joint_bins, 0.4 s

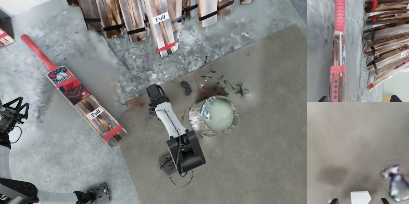R joints -1 96 54 -47 0 17, 273 -254 20, 1 0 -100, -32 -95 0, 44. L joints 23 122 90 -4 58 -50, 544 330 167, 72 -61 -32, 15 -31 94, 65. Camera 176 -181 947, 16 -7 -98, -39 -92 0

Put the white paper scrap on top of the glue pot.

128 128 128 128 127 127 90 128 128 128 128 128 128 176
